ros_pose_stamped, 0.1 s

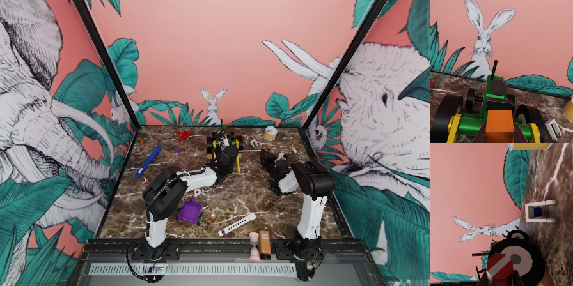R 470 -215 90, 97 23 -9, -9 0 -100, 17. L 446 7 209, 99 -1 -16, 3 -97 23, 22. Camera -118 71 880, 63 -2 -77, 0 -100 2
right_pose: {position: {x: 0.4702, y: -0.2146, z: 0.0901}, orientation: {x: -0.576, y: 0.462, z: -0.413, w: 0.533}}
right_gripper: {position: 0.0174}
left_pose: {position: {x: 0.4457, y: 0.0067, z: 0.2093}, orientation: {x: 0.757, y: 0.088, z: 0.642, w: 0.080}}
left_gripper: {position: 0.0217}

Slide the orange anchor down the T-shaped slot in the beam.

right_pose: {position: {x: 0.4700, y: -0.2148, z: 0.0901}, orientation: {x: -0.575, y: 0.463, z: -0.413, w: 0.533}}
right_gripper: {position: 0.0000}
left_pose: {position: {x: 0.4485, y: 0.0077, z: 0.1935}, orientation: {x: 0.761, y: 0.083, z: 0.641, w: 0.062}}
left_gripper: {position: 0.0000}
